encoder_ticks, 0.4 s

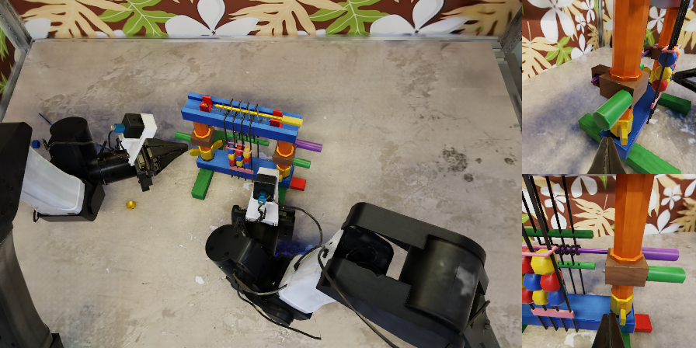R joints 63 124 50 51 72 24, 324 -14 74, 97 -19 -14, -19 -98 -1, 0. L joints 0 123 43 61 66 19, 398 153 70, 37 -92 -13, -93 -38 0, 0. Camera -6 -5 720, 48 1 -88, 1 -100 -1
2761,3462,2613,2625,2865,2323,0,2051,3451,2537,2738,2801,2260,0

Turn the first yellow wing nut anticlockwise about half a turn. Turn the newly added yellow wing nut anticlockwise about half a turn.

2741,3481,2621,2655,2837,2296,0,2030,3460,2544,2751,2781,2242,0
